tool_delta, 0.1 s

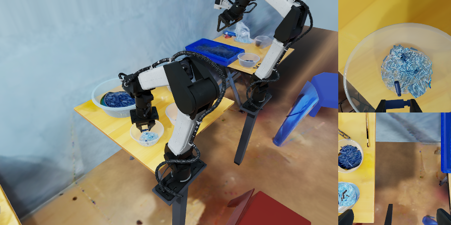R 278 348 1137, -37 87 33, 66 0 76, 94. L -98 601 649, -4 99 13, 97 1 25, 26. Camera 676, 0 62 78, 100 0 0

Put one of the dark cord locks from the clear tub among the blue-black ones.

R500500500 L503502499499501501474
